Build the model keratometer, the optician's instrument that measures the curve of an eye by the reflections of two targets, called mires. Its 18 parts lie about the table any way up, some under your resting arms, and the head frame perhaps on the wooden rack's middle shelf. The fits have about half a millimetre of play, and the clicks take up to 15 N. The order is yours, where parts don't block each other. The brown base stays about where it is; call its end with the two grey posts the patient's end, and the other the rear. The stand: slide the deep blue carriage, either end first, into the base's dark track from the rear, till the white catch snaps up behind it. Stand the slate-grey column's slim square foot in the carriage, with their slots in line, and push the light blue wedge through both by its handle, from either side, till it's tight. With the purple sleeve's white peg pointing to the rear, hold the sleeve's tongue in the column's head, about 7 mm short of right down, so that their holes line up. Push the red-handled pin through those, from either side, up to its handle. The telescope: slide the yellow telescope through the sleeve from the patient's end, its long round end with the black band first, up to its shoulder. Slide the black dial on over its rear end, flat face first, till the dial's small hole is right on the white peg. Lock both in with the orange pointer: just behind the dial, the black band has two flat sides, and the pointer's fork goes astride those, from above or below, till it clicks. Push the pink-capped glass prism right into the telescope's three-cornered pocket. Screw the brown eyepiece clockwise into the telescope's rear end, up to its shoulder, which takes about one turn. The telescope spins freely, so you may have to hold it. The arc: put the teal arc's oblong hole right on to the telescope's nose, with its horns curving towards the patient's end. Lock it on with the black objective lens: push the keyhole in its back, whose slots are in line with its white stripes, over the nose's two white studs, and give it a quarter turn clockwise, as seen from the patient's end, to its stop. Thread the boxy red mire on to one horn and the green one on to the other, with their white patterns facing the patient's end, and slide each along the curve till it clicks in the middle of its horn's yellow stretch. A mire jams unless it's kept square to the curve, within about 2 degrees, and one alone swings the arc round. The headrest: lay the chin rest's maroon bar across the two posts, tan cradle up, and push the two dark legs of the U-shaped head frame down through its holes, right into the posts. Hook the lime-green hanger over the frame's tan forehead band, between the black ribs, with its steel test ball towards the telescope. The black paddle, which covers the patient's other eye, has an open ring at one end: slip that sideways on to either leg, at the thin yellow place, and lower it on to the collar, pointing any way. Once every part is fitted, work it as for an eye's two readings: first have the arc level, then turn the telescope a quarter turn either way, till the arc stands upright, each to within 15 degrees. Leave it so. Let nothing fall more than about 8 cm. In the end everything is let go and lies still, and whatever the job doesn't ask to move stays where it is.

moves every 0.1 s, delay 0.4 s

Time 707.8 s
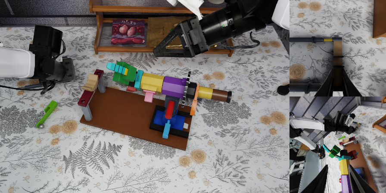C553 R507582341413549499531556577049 L435644378493581558598495518020

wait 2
L500489500
L500478500
L500461500
L500445501
L508430503507500493490
L515424504511500487490
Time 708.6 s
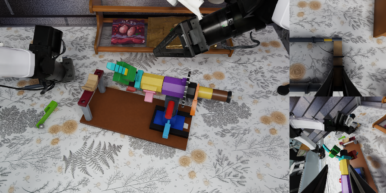C553 R507582341413549499531556577049 L435644377493581558598495518019

L520432502511500481490
L523443500511499477490
L523450499510499474490
L523451499510499472490
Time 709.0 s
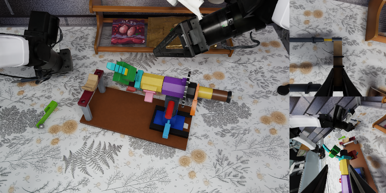C553 R507582341413549499531556577049 L435636378494583556598495518019

L521449498510500471490
L522448497511500471490
L522448495511501470490
L522449493510502470490
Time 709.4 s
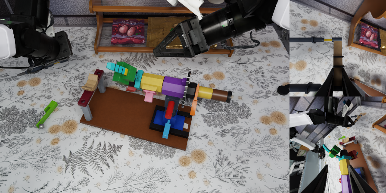C553 R507582341413549499531556577049 L441621378508578563595475518019

L521449491509503470490
L520448490509504470490
L519447487508506470490
L519447485508507469490
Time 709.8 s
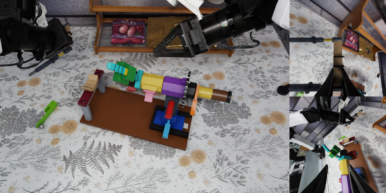C553 R507582341413549499531556577049 L448609377529568567583447518020

L518447482507508470490
L519447478506509470490
L518447475506511471490
L517448473506512472490
